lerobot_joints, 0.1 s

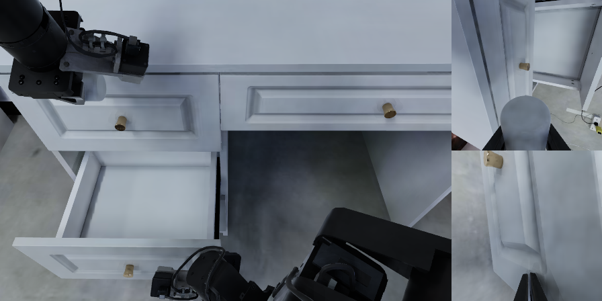R joints 56 115 30 41 15 -42, 241 63 -300, 59 42 -68, 79 -13 60, 4. L joints -2 100 116 -82 -1 88, 384 223 25, 39 2 -92, -92 0 -39, 40. Camera 48 14 321, 60 1 -80, 1 -100 0
{"right_j1.pos": 56.4, "right_j2.pos": 115.0, "right_j3.pos": 29.7, "right_j4.pos": 41.0, "right_j5.pos": 15.2, "right_j6.pos": -41.9, "right_grip.pos": 4, "left_j1.pos": -2.3, "left_j2.pos": 100.3, "left_j3.pos": 115.8, "left_j4.pos": -82.3, "left_j5.pos": -1.3, "left_j6.pos": 87.7, "left_grip.pos": 43}

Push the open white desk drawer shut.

{"right_j1.pos": 48.2, "right_j2.pos": 119.1, "right_j3.pos": 34.9, "right_j4.pos": 49.9, "right_j5.pos": 10.5, "right_j6.pos": -53.4, "right_grip.pos": 3, "left_j1.pos": -2.3, "left_j2.pos": 100.3, "left_j3.pos": 115.8, "left_j4.pos": -82.3, "left_j5.pos": -1.3, "left_j6.pos": 87.7, "left_grip.pos": 0}
